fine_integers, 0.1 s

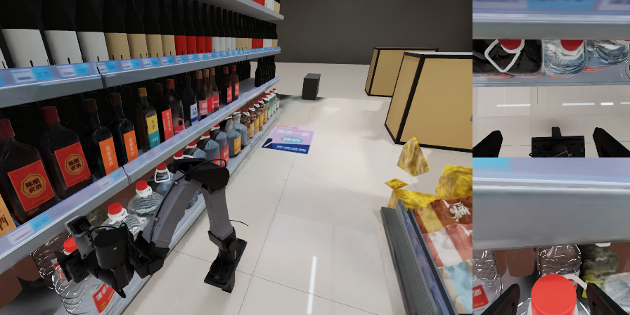R 300 -21 253, 99 -15 0, -15 -99 2, 68. L 197 349 326, 50 -1 -87, -1 -100 0, 92. Camera -249 267 718, 32 -85 -43, -94 -35 0
30026,-2067,25260,21330,-1392,21263,6833,19710,34947,32571,30266,-176,8141,9200

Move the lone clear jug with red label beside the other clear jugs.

30096,-1913,25153,21373,-1296,21274,6816,19709,34945,32573,30265,-177,8142,9200
